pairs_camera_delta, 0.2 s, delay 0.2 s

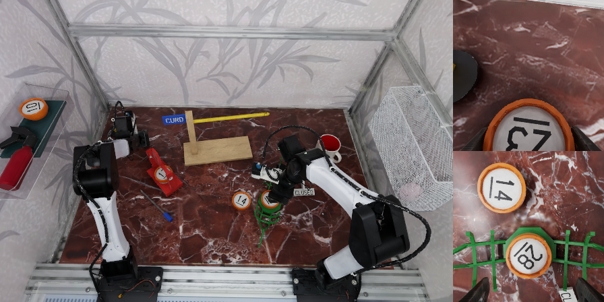R 163 133 928, -29 45 84, 33 -78 53, 83. L -383 -58 1153, -12 -18 98, 99 -13 10, 73. Camera 945, 1 -57 -82

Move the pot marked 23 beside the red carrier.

R: position x=+0 y=+0 z=+0 grip=+1 | L: position x=+2 y=-15 z=-31 grip=-15
